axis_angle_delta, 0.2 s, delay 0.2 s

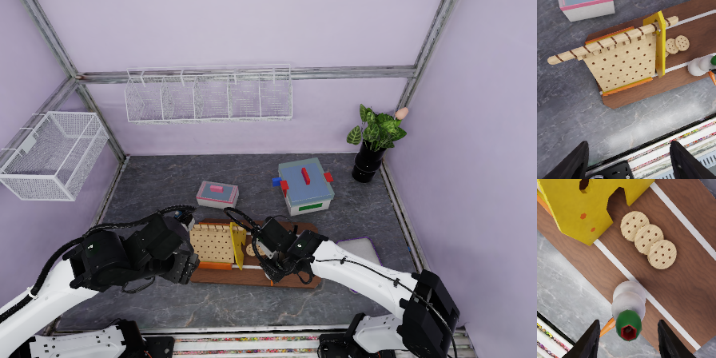R 200 -79 108, 27 25 -93, 68 -74 0, 51. L 165 146 239, 44 -19 -88, -39 -92 0, 70. Camera -118 -63 881, 64 -1 -77, -2 -100 -1

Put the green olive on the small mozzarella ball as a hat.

right position: -0.4 -0.4 0.6; rotation: -0.65 0.75 -0.14 0.8; gripper: 5.1
left position: 0.8 6.1 -1.0; rotation: 0.52 0.33 -0.79 3.4; gripper: 7.1
